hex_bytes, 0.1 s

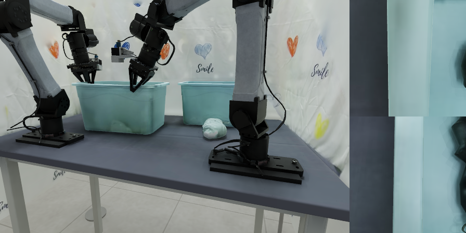R -132 46 668, -45 88 15, 21 -6 98, 22. L -350 46 828, 12 98 17, 97 -8 -23, 21. Camera 214, 0 21 98, 100 0 0

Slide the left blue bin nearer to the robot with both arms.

8038027F47EE80F8017968047FD7FA809803801792
